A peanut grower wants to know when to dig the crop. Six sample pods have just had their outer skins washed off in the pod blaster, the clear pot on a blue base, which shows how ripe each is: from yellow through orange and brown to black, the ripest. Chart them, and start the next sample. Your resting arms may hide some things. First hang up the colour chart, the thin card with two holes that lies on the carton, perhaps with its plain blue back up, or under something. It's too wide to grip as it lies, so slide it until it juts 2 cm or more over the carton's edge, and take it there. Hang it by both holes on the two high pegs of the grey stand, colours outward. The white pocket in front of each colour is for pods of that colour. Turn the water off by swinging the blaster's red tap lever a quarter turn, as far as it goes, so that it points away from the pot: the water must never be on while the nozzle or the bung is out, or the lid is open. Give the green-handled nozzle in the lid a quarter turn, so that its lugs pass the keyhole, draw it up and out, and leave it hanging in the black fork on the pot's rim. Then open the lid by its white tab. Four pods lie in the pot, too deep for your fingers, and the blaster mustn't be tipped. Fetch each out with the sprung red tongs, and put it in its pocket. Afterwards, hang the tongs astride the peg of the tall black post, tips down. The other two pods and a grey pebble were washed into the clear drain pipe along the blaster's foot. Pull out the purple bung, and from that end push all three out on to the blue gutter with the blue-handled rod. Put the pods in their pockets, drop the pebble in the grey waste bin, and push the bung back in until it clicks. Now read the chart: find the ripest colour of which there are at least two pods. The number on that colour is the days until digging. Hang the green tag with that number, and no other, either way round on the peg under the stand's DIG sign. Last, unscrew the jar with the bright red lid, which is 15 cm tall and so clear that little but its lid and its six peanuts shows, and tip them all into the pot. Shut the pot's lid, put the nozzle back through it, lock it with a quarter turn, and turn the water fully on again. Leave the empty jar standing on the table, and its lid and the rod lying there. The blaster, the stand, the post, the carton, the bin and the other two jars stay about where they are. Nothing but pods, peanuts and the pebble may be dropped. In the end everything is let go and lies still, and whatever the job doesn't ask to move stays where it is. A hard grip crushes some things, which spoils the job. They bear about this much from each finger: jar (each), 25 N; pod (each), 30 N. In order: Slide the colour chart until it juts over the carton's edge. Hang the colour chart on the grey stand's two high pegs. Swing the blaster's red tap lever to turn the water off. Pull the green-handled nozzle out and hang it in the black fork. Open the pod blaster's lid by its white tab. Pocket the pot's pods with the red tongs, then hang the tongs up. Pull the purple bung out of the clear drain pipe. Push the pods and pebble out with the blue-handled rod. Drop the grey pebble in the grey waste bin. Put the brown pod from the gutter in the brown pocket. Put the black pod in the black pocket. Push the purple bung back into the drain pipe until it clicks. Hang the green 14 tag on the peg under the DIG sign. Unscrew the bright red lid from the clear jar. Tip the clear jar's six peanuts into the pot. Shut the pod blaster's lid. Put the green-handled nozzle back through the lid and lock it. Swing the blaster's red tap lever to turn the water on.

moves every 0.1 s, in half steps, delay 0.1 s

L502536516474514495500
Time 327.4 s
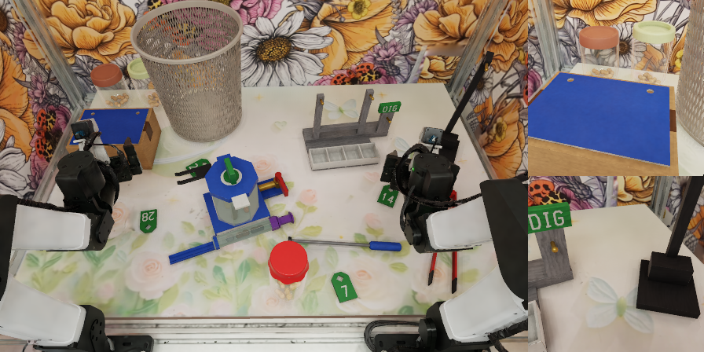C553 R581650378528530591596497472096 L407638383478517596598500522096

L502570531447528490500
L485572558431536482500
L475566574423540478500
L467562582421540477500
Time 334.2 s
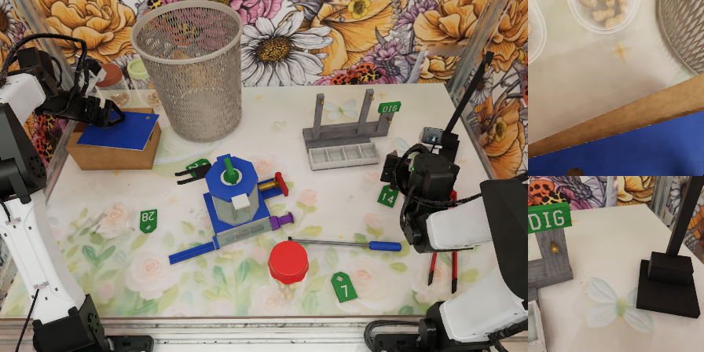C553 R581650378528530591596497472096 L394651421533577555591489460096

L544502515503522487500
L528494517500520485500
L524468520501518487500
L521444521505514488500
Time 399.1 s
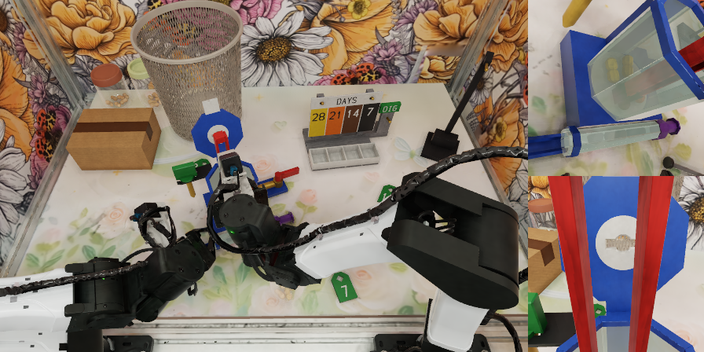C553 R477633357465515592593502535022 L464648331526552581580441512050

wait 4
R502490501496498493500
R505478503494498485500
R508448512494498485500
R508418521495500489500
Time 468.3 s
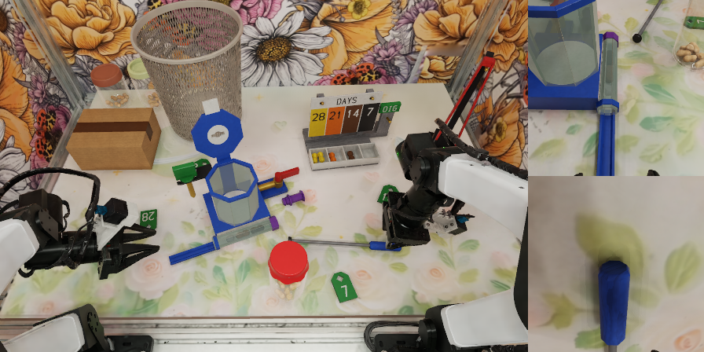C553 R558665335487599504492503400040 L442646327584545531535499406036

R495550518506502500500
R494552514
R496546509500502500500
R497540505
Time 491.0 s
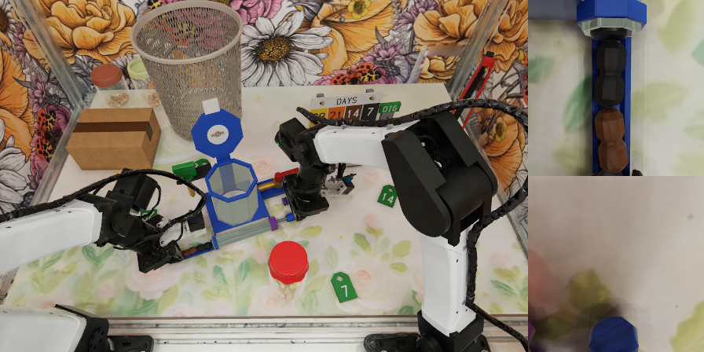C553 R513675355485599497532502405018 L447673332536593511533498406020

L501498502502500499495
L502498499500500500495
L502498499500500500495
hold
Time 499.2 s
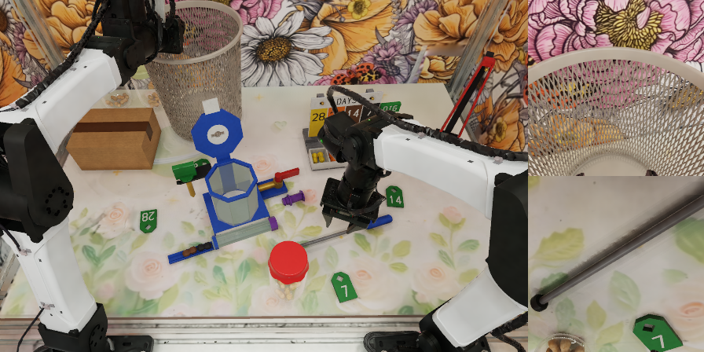C553 R530654337486599494595512471040 L448597431520533592598499479035

R403440480517408508500
R405450479514408506495
R405456479512408505495
R405458481512408505495
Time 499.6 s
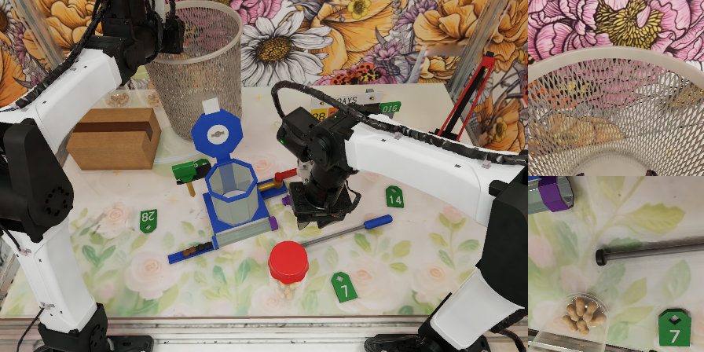C553 R515647334485599495597516517037 L448597431520533592598499479035

R401456482512406507500
R400462485515406508500
R398466485515406508500
R397480488515404508500
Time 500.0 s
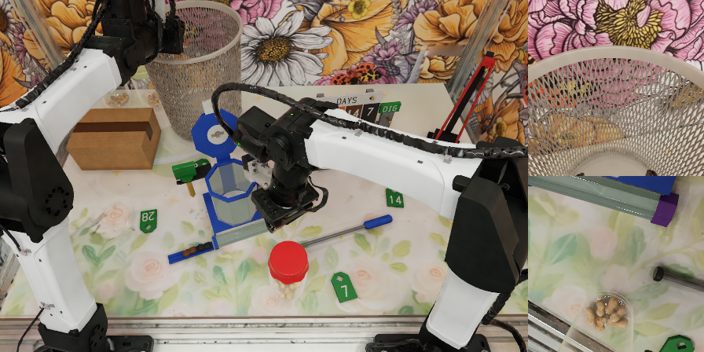C553 R499643333485599494579516559034 L448597431520533592598499479035

R394490493515404510500
R393504495515404510500
R391512497515404510500
R388524500514404513500
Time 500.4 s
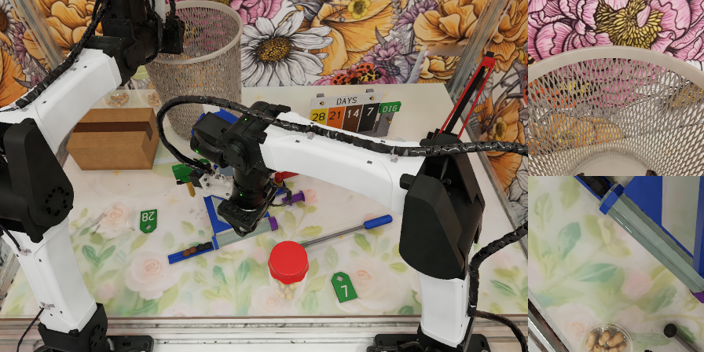C553 R484645333485599494545512589034 L448597431520533592598499479035

R386534501514404513500
R392540501512412511500
R396540500512418511500
R408532497510428512500
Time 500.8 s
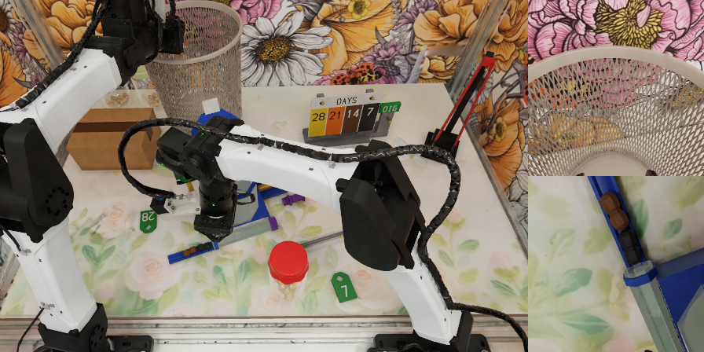C553 R469653335487599493503508600034 L448597431520533592598499479035

R418524496507436510500
R428514495505452511500
R436510495503464510500
R461502486500478506500
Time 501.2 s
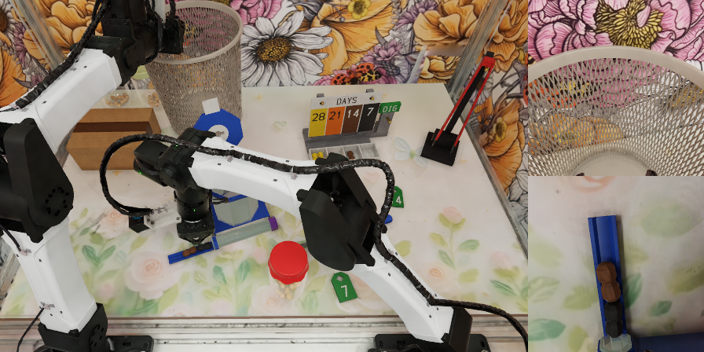C553 R457660338486599494476502597034 L448597431520533592598499479035

R474494482499486504500
R486488479497490503500
R486486479497494505500
R484486482497494505500
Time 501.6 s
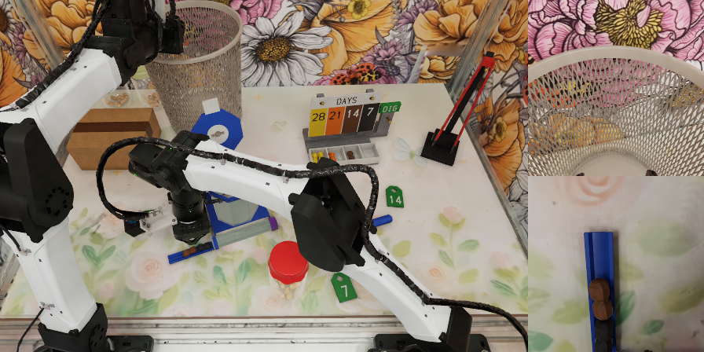C553 R455662338486599494470502595034 L448597431520533592598499479035

R484488482497496505500
R486488481497496505500
R490490486497496505500
R493494491
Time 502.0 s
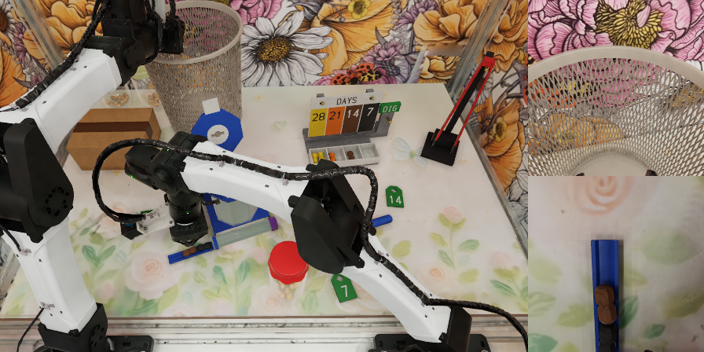C553 R453661337485599494468501595034 L448597431520533592598499479035

R497494497
R498494501
R500496500
R501496502
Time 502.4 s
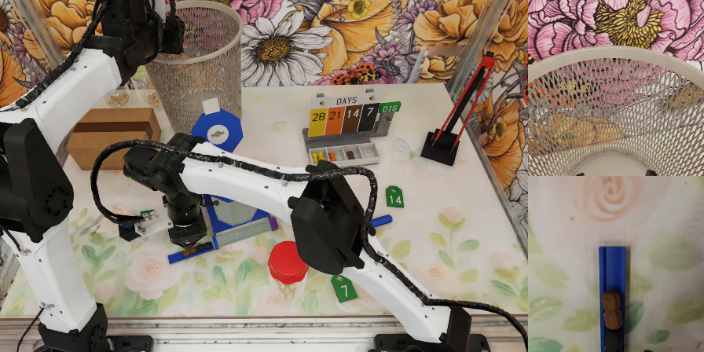C553 R453661336484598492467502594034 L448597431520533592598499479035

R501496502
R501496504
R501496504
R501496504
R501496502
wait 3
R491520505501502504500
R479542508504502507500
R483554505504502505500
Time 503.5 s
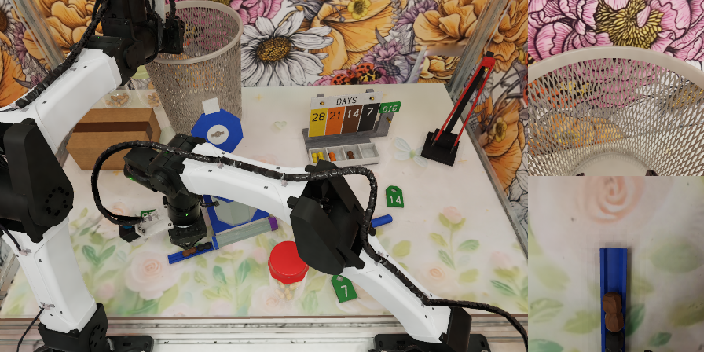C553 R453662335484598492467502594034 L448597431520533592598499479035

R487550504
R492544502501502504500
R496538501501502502500
R494520500501502502500
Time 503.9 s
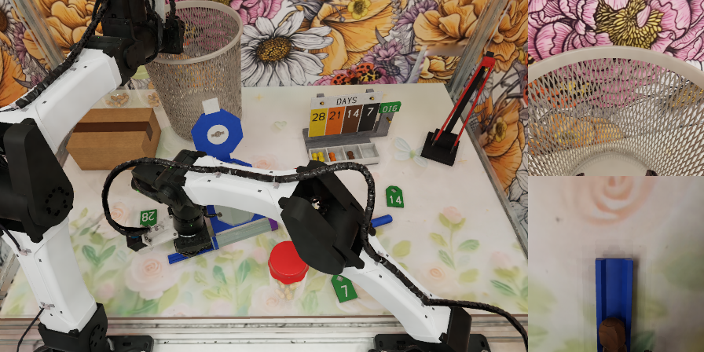C553 R453671335484598492467503594034 L448597431520533592598499479035

R496510499
R498506499
R501506498
R499502498499502498495
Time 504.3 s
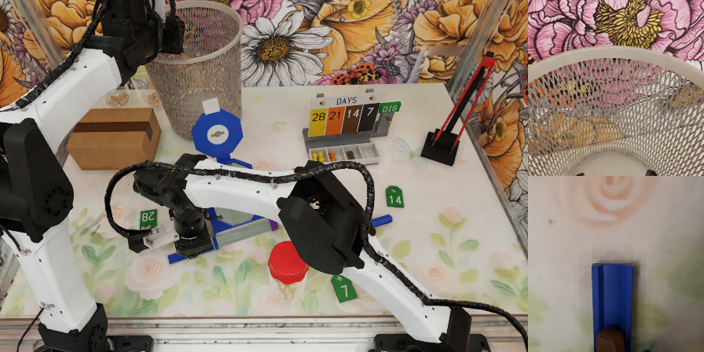C553 R453673336484598492467502594034 L448597431520533592598499479035

R498500499499502498495
R498500499499502498495
R496500499500502500495
R498502499499502498495
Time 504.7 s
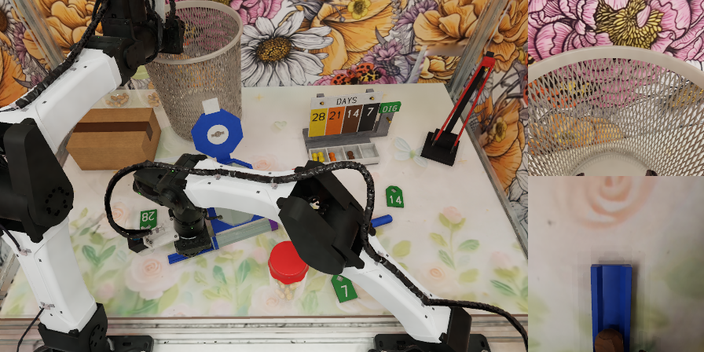C553 R452672336483598492467502594027 L448597431520533592598499479035

R499504498499502498495
R499504498499502498495
R501508498
R503510497
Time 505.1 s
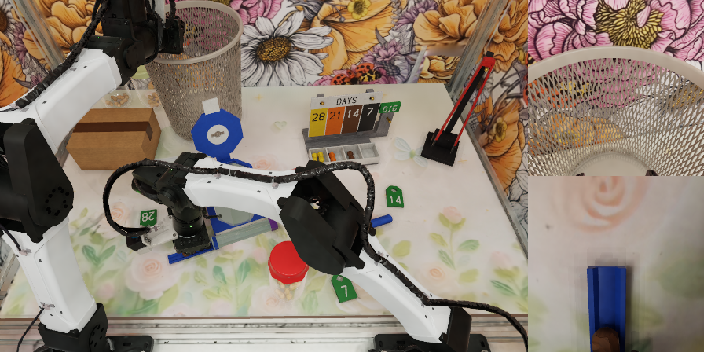C553 R452672336483598493468501595020 L448597431520533592598499479035

R501508498
R501508498
R501508498
R502508499499498498495
R502508499499500498495
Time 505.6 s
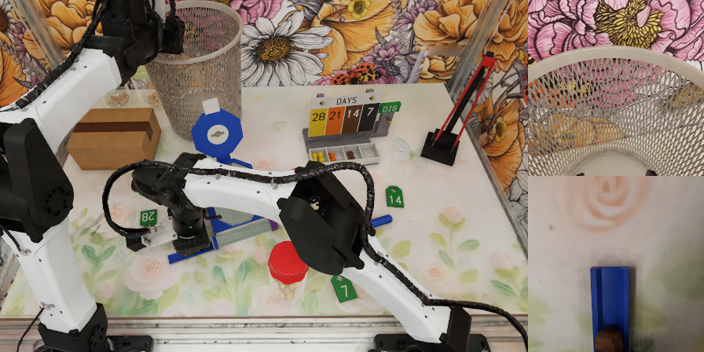C553 R452672335483598492468502595019 L448597431520533592598499479035

R502506501500500500495
R501502502500500500495
hold
hold
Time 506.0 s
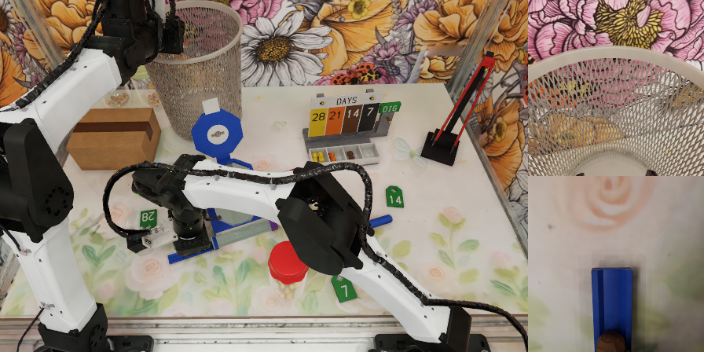C553 R452673335484598492468502595013 L448597431520533592598499479035

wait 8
R510482497499500496500
R517464493496500493500
R515446494498500494500
R511436495
R506440498500500500500
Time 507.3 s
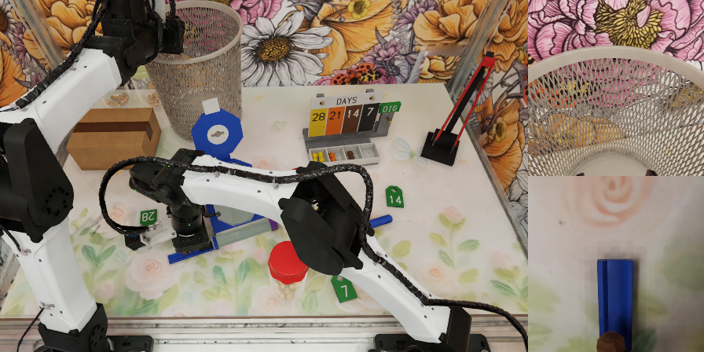C553 R452669335485598492468503595013 L448597431520533592598499479035

R499442502502500501500
R499458502
R502474501
R510494497
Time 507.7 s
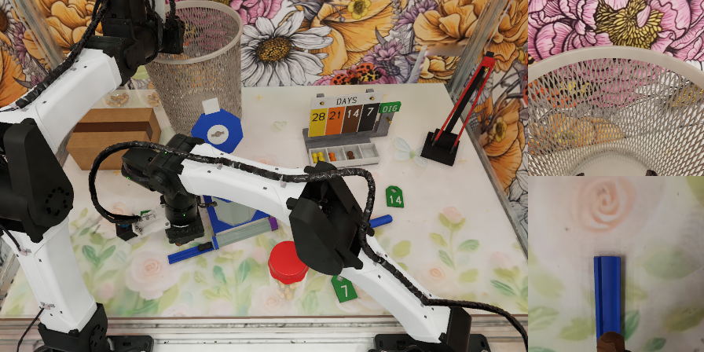C553 R451660336482598493468501595013 L448597431520533592598499479035

R512502497
R508500498
R506500500
hold
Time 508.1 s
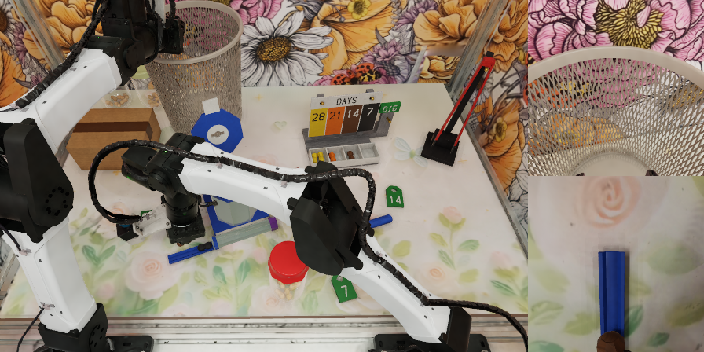C553 R452660335484598492468502595013 L448597431520533592598499479035

hold
hold
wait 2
R514478504502512508500
R528456511506522513500
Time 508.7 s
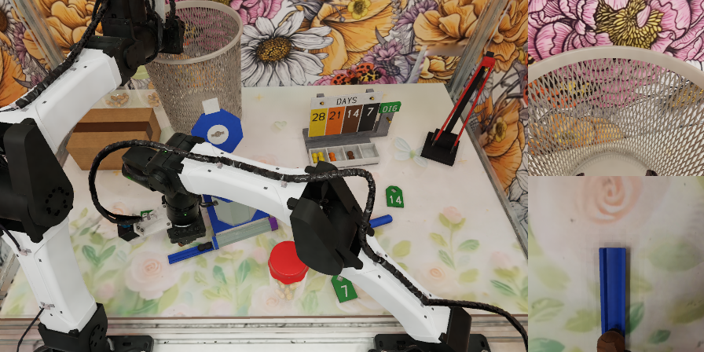C553 R452661335484599492468502595013 L448597431520533592598499479035

R564422507506534515500
R579372513512544521500
R594344517516550527500
R604344516515552525500
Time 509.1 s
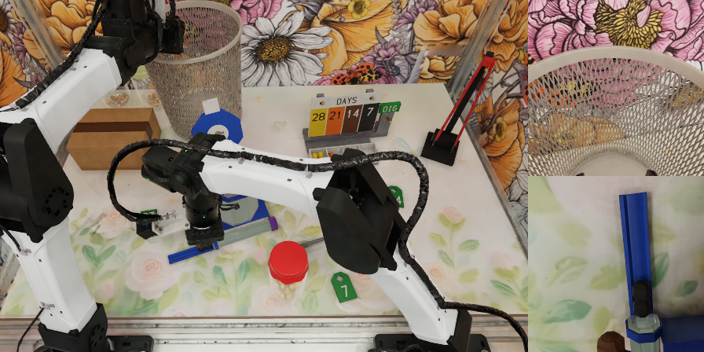C553 R465655333485599494481503598013 L448597431520533592598499479035

R610364515515554523500
R613380516514556521500
R617400533516562527500
R619408552519570532500
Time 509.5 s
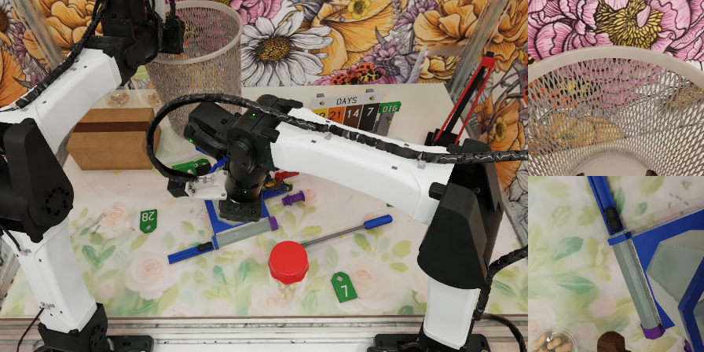C553 R483633336474596507507494600013 L448597431520533592598499479035

R617434577525576537500
R608452596528580542500
R600480611531580543500
R594494621533580543500
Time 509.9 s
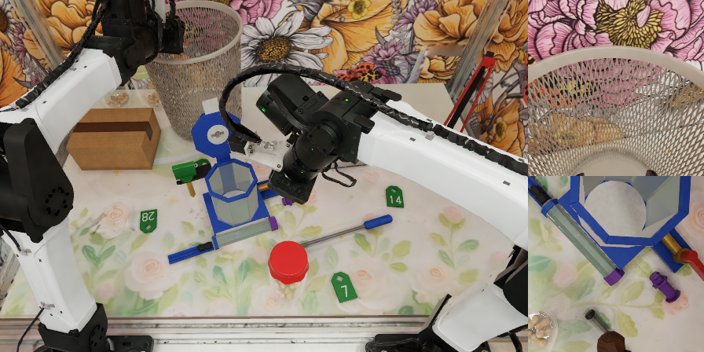C553 R504626345468591526544490589013 L448597431520533592598499479035

R588502629535574544500
R586504634537570544500
R582510637541564541500
R578512638542558538500
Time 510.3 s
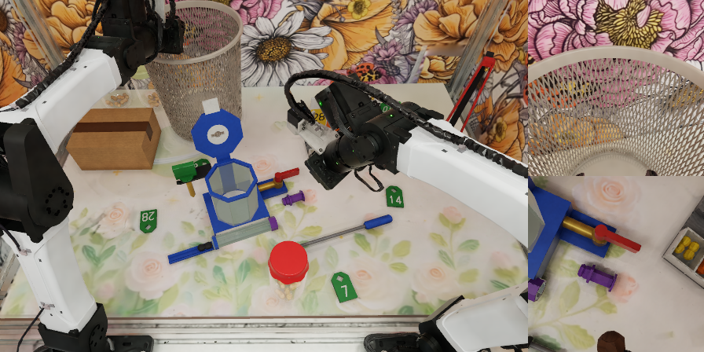C553 R523634361472584546576491564013 L448597431520533592598499479035

R572520638541552534500
R571528640540548532500
R570542638535544530500
R572546631534544526500
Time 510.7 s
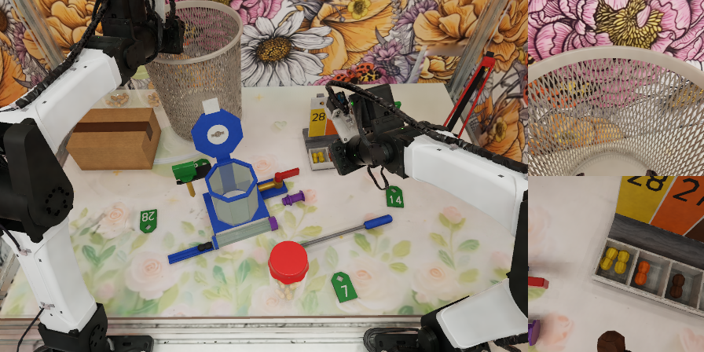C553 R537644379478576562592495539013 L448597431520533592598499479035

R567536620534540524500
R563530611533536520500
R550528588530528517500
R539532570526522511500
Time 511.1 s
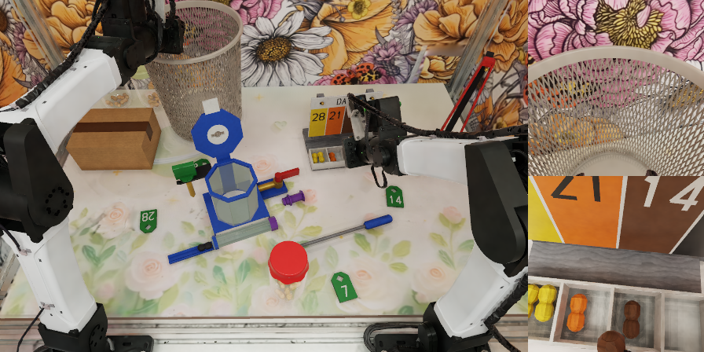C553 R549658394486571569598500519013 L448597431520533592598499479035

R521530544521514507500
R511532524514508504500
R507516510511506503500
R506502507509504504500
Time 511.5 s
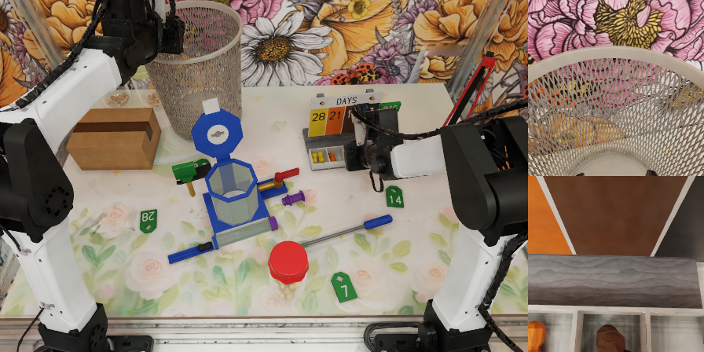C553 R552667399489569571599501514013 L448597431520533592598499479035

R509502502507504502500
R508502500505504503500
R508500500505504503514
R508502500505504503514
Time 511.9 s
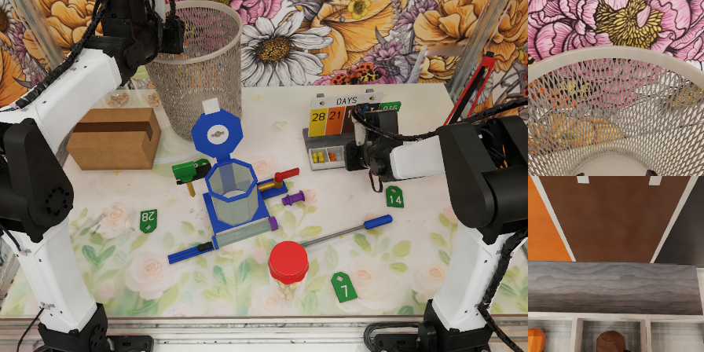C553 R552667399489568572599502514015 L448597431520533592598499479035

R508500500505504503509
R507498502505504503500
R507494504505504503500
R507494504
